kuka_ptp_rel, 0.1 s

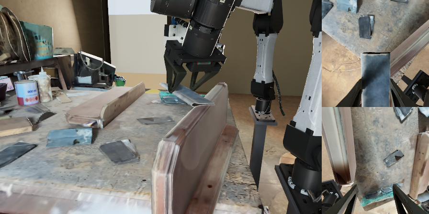R joints 41 93 100 -83 6 -42, 259 -77 244, 24 7 -97, 96 -14 23, 66. L joints 23 85 89 -85 27 72, 280 318 249, 31 -35 -88, -78 -63 -3, 51. Camera 220 812 354, 20 -94 -29, -98 -21 0

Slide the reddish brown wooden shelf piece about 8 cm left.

R: PTP_REL {A1 1.58, A2 0.53, A3 1.81, A4 -0.12, A5 -0.54, A6 1.77}
R: GRIP(65.8)
L: GRIP(39.8)
